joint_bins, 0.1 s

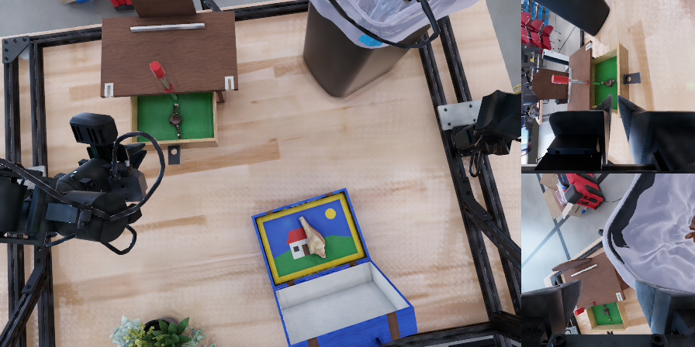R joints -28 88 108 -74 13 -90, 203 -161 353, 47 40 -79, -38 -71 -59, 60. L joints -15 72 45 -40 -42 8, 45 178 153, 57 -45 -69, -75 7 -66, 9. Camera -121 -3 697, 17 -3 -98, -15 -99 0

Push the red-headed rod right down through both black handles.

130 131 120 144 118 152 163 120 129 121 134 116 98 9
